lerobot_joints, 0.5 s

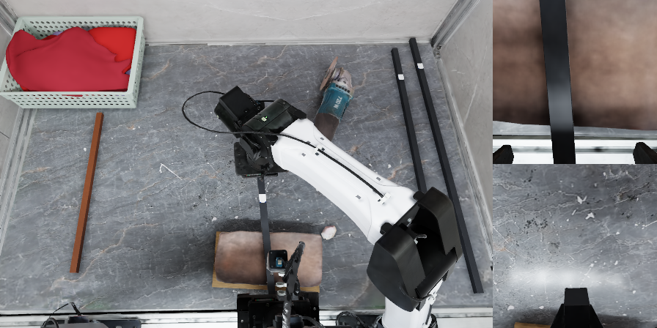R joints 40 116 99 -65 6 35, 335 -47 106, 16 1 -99, 6 -100 0, 14. L joints -89 114 88 -66 -24 -91, 71 -69 89, 41 1 -91, 1 -100 0, 94. Camera 71 -14 781, 37 -1 -93, -2 -100 0
{"right_j1.pos": 39.9, "right_j2.pos": 116.4, "right_j3.pos": 98.8, "right_j4.pos": -65.1, "right_j5.pos": 5.6, "right_j6.pos": 35.4, "right_grip.pos": 15, "left_j1.pos": -89.2, "left_j2.pos": 114.0, "left_j3.pos": 88.2, "left_j4.pos": -66.0, "left_j5.pos": -24.4, "left_j6.pos": -91.3, "left_grip.pos": 100}

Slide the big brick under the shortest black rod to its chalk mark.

{"right_j1.pos": 39.9, "right_j2.pos": 116.5, "right_j3.pos": 99.9, "right_j4.pos": -66.1, "right_j5.pos": 5.6, "right_j6.pos": 35.4, "right_grip.pos": 0, "left_j1.pos": -88.7, "left_j2.pos": 116.2, "left_j3.pos": 83.5, "left_j4.pos": -60.4, "left_j5.pos": -27.4, "left_j6.pos": -94.2, "left_grip.pos": 100}
